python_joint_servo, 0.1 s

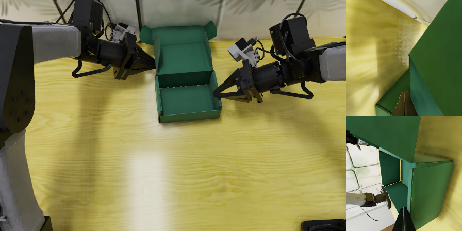R joints 17 108 58 -13 -57 27, 320 -64 69, -1 87 -49, 4 -49 -87, 0. L joints -11 125 79 -17 59 -37, 420 87 54, 6 -88 -48, 15 -46 87, 0. Camera 5 65 635, 42 -3 -91, -5 -100 1
right.servo_j([0.289, 1.893, 1.004, -0.226, -0.989, 0.476])
right.gripper.move(0.000)
left.servo_j([-0.184, 2.182, 1.373, -0.295, 1.027, -0.640])
left.gripper.move(0.000)

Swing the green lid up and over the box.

right.servo_j([0.288, 1.894, 1.004, -0.235, -0.972, 0.479])
left.servo_j([-0.193, 2.033, 1.325, -0.201, 0.963, -0.739])
